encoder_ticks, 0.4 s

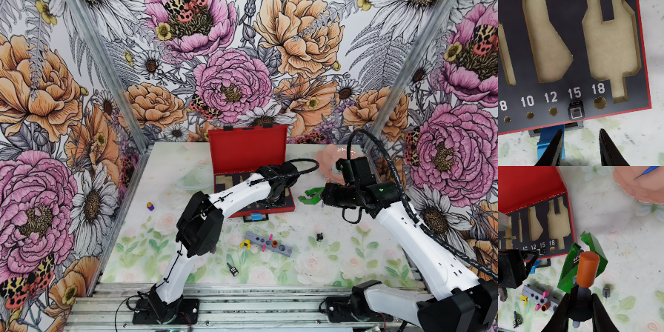R joints 16 69 67 -53 -3 23, 292 -214 223, 53 20 -82, -4 -96 -27, 22. L joints -48 126 110 -58 -14 -42, 357 -37 102, 36 -3 -93, -8 -100 0, 35. Camera -137 54 881, 65 -1 -76, -1 -100 1
2234,2831,2806,1441,2018,2315,22,1500,3485,3302,1386,1890,1566,35

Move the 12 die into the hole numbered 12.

2235,2830,2806,1441,2018,2315,11,1502,3486,3298,1373,1894,1562,33
